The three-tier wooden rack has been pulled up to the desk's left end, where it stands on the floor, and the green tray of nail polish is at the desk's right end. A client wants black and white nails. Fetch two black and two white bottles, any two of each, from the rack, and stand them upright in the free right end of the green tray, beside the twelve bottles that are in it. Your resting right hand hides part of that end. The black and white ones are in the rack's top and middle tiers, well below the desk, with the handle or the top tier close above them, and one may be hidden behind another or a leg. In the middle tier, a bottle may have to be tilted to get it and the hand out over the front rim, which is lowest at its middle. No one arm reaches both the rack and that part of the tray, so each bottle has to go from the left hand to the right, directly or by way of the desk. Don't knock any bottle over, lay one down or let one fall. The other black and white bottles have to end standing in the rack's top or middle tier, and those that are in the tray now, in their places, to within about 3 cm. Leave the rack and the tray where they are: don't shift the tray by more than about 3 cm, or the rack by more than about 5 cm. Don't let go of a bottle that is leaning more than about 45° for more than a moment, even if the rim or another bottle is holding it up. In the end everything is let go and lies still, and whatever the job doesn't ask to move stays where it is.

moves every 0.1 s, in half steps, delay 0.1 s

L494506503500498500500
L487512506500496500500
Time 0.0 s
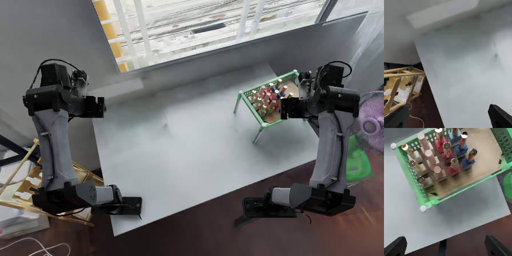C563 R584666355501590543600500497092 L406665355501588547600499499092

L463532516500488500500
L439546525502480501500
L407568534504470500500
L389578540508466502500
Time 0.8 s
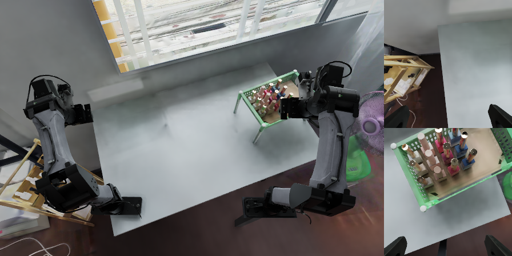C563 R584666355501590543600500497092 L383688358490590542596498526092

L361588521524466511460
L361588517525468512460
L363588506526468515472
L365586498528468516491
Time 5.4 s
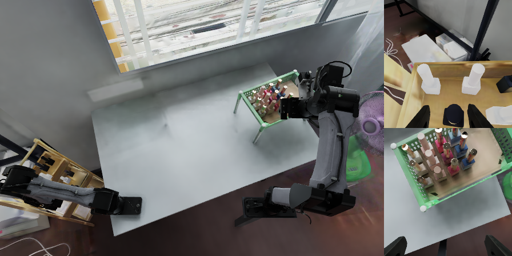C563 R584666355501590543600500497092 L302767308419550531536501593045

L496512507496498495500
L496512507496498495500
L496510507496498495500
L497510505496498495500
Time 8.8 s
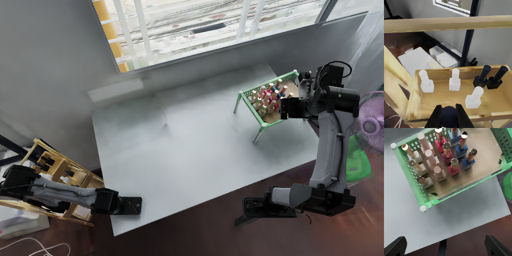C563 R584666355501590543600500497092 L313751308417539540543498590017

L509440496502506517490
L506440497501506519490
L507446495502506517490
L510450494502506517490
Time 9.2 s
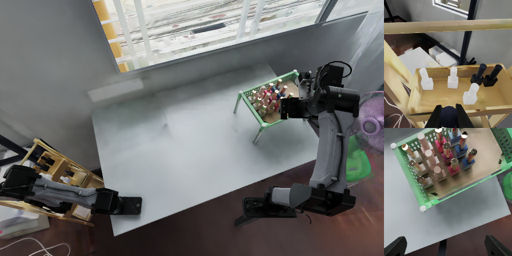C563 R584666355501590543600500497092 L316749307417539541543498590017

L507450495502506517490
L499446497501506519490
L496446500501506519490
L494446499501504519490
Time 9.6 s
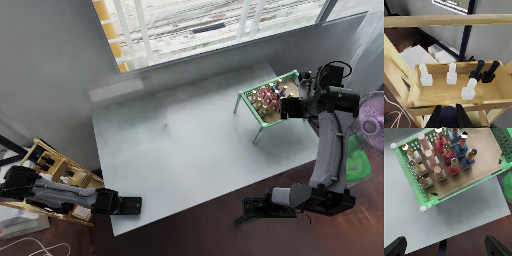C563 R584666355501590543600500497092 L319749306418540541543497590017

L494450499501504519490
L497452498499504518490
L494452499499504518490
L494458499500504516490
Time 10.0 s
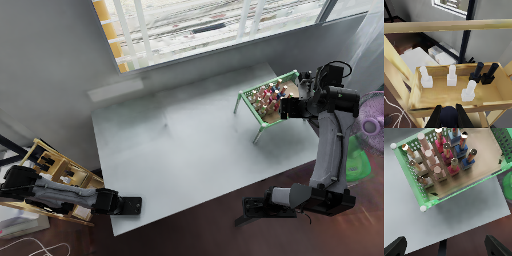C563 R584666355501590543600500497092 L319747306417538541544498590017

L496472500500504512490
L500490500
hold
hold
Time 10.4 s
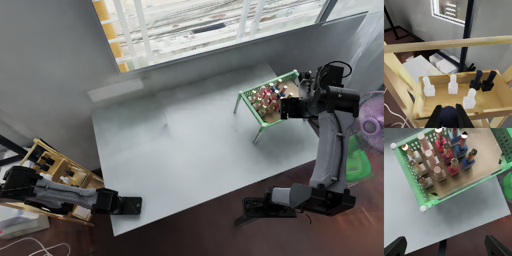C563 R584666355501590543600500497092 L318743306416533543545500589017

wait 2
L502496508501502498490
L505490519500504500490
L517476551500512500490
L528466580499520497490
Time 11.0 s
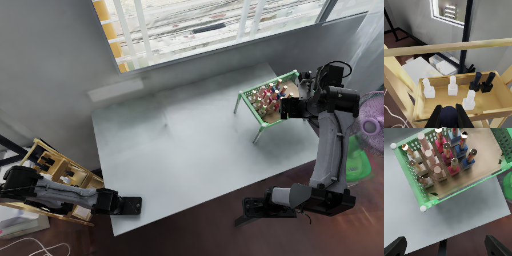C563 R584666355501590543600500497092 L318741307416531544546501589017

L545456618499528495490
L558456632496532491490
L576466633495532485490
L584478627492530482490
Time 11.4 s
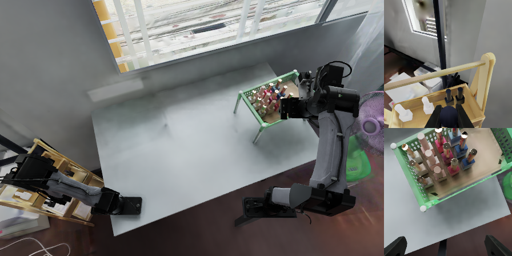C563 R584666355501590543600500497092 L325727327424525560563505577017

L594490617491530479490
L602496612490530478490
L613502604487530479490
L621504599485530478490
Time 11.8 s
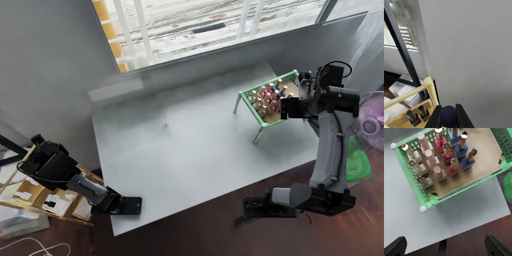C563 R584666355501590543600500497092 L340716350440524577580506560017

L629506588482530478490
L633508578481528480490
L638510568479530484490
L641512563477530484490
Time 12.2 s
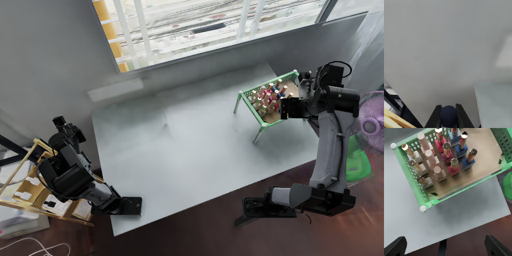C563 R584666355501590543600500497092 L364710368462527588592506538017

L646514551476530486490
L647512545476532489490
L649510537477532492490
L650508531476532493490
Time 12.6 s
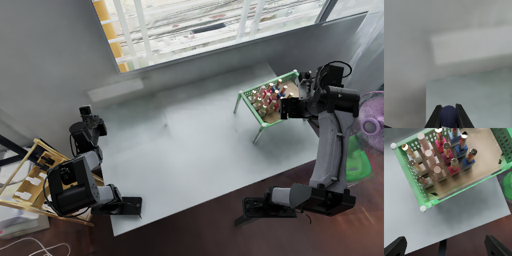C563 R584666355501590543600500497092 L391709377486534593599505513017

L650510520475532495490
L650512512476532498490
L641516500478530499490
L633518493478530501490
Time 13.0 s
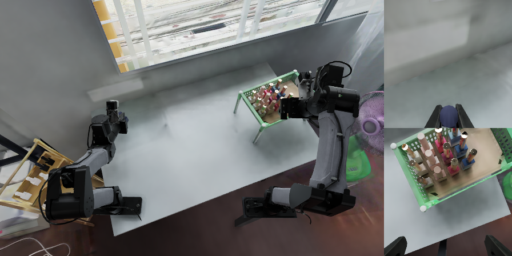C563 R584666355501590543600500497092 L420709380510541591599504487017

L616520491481526501490
L603522493483522502490
L584532495485516503490
L572544495484512504490
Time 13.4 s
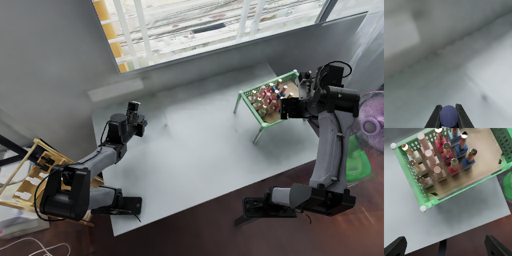C563 R584666355501590543600500497092 L439711378527546585595503468017

L548550500486506504490
L535544504492502502490
L519534511
L513528510
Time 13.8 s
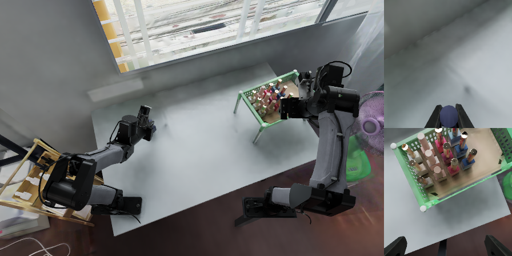C563 R584666355501590543600500497092 L449719375534553578591502459017

L505524507
L502524504
L501520503497494501490
L501518503497494501490
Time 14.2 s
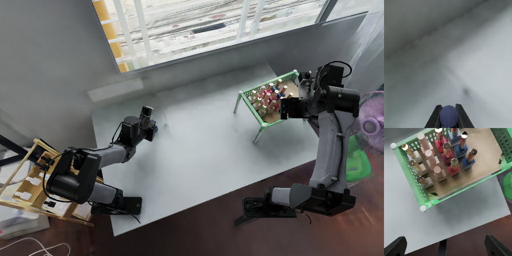C563 R584666355501590543600500497092 L450721376535551579591502458017

L499518502496494502490
L500518500495494501490
L500520500495494501490
L498520499495494501490
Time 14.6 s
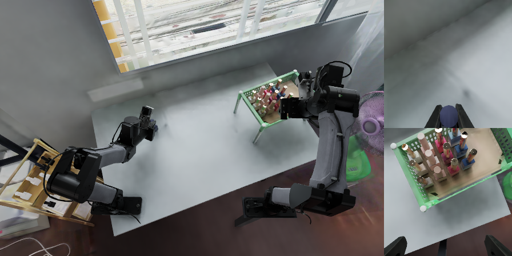C563 R584666355501590543600500497092 L451721377535550579591503459017

L498518499495496501490
L498510499
L499510497
L499510497
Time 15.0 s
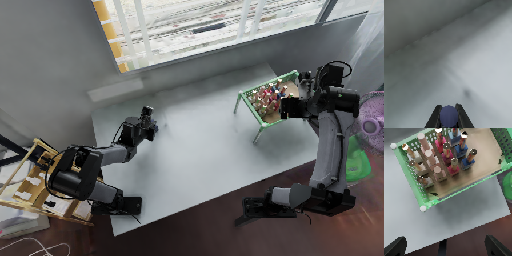C563 R584666355501590543600500497092 L451722377533551580592502460017

L498510496
L498510496
L498510496
L498510496
L498508496
L498508496
L498508496
L499508497
L500508496
L500508496
L499508497
L499508497
L500508496
L500508496
L499506497496500502528
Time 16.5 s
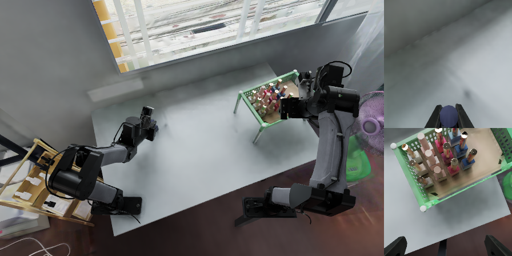C563 R584666355501590543600500497092 L451722377533550580592502461017

L498506496496500502529
L498502499499500502519
L503476511511500497500
L505468515515500495500
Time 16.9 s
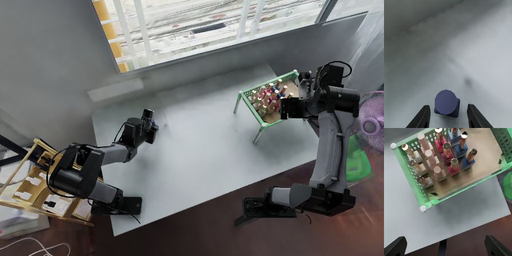C563 R584666355501590543600500497092 L450727374531558575592502460044

L505468515515500495500
R497502505 L504458514515500495500
R492504509 L503452511516500493500
R478512522498494499500 L491436499515498495500
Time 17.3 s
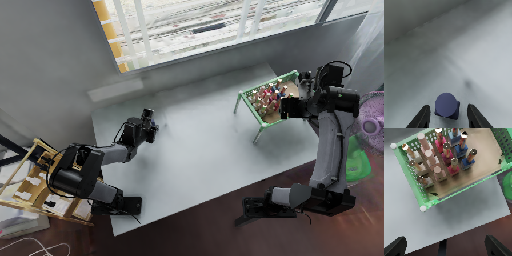C563 R584666355501590543600500497092 L450726375532556576592502460044

R463520536498490499500 L479426488512494495500
R439530555498480499500 L445424480509484496500
R421536565501476498500 L413438475504474498500
R402542570502470497500 L371472479498460499500
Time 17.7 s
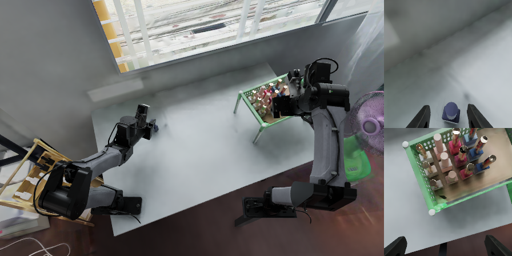C563 R576669359497591541600500507092 L447710375531545584593503464044

R392542572504466498500 L351502481494452499500
R386542570505466499500 L337536487488444500500
R381544566507466500500 L335550490487442499500
R377546561509468501460 L337556491487442499500
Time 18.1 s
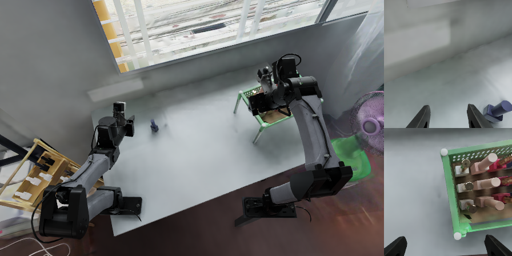C563 R558676368489591539596500529092 L422706375508542590599503490044

R373546556509470501460 L337560491488442497500
R372546551510472503471 L337560487493444496500
R369546547510472503491 L339552483499444497500
R369546540511474504500 L342548474503446499500
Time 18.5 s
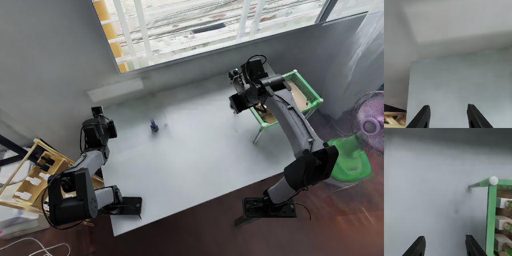C563 R536684374481591537588499547046 L395717373481551584598503520044

R366546536512474507500 L345544469504446500500
R363544530512474507500 L349544454506446501500
R361546526513474510500 L352546445506446501500
R358546518513472510500 L358544434508448502500
